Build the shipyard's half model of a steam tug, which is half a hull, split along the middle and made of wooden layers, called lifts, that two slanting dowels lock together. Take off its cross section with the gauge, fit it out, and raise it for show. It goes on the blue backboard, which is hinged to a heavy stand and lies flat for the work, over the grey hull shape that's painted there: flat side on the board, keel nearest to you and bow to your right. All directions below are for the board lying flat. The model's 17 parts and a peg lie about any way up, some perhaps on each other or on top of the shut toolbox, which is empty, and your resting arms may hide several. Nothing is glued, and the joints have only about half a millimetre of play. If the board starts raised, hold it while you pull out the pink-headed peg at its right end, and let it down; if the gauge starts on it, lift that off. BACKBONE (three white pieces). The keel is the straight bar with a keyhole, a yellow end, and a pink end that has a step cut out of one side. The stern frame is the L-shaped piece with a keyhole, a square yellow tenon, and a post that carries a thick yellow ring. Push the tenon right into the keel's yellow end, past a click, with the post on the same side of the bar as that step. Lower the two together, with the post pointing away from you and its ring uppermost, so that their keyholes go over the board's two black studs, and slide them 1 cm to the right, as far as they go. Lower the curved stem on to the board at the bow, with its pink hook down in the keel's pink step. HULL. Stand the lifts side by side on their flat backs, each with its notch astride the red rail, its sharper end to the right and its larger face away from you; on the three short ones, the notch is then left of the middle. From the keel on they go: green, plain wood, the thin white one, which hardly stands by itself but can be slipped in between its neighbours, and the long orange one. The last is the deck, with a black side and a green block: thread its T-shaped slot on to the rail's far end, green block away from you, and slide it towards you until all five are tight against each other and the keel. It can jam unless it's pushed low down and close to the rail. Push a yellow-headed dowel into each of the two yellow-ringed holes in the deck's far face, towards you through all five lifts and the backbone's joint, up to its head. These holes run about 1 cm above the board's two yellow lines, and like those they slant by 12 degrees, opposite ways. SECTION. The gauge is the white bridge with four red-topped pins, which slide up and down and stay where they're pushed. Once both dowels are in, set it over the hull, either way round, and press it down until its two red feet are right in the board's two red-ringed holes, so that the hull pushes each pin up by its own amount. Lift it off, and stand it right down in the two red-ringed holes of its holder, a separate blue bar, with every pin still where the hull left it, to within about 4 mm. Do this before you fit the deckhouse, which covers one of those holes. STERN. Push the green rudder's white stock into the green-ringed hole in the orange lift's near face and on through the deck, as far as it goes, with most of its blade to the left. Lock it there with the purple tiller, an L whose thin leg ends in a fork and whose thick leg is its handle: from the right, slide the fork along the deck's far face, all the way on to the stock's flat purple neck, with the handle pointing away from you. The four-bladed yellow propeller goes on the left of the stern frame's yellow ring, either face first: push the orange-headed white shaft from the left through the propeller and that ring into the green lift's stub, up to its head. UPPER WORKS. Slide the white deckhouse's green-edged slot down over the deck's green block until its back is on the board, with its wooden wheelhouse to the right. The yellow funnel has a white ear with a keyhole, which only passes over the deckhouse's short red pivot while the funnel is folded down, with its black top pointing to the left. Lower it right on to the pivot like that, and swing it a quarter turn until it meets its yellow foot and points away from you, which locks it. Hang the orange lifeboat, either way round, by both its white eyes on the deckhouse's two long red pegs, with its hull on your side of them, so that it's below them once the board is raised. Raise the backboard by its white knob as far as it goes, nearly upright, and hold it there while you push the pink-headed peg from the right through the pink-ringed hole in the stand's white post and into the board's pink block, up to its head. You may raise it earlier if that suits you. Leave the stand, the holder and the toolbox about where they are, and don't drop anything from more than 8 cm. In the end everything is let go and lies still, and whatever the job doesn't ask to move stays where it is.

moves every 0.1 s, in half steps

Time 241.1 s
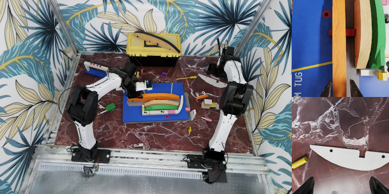C560 R605728417506593536593508465080 L490724378552585504504502400026

R559552550489520489500 L440426498494472494500
R548542531487518491500 L423426493487450491500
R535532508488514493500 L415438487481430489500
R524526496488512495500 L411458484473420490500
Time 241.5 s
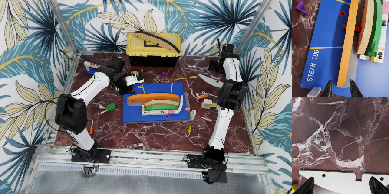C560 R611733426511593536591505459080 L478710378554583517527502404026

R515522485488508497500 L411470488469414490500
R513520483488508497500 L409474492469410492500
R511520481488506497500 L407474492469408492500
R511520483490506497500 L405472492471406492500
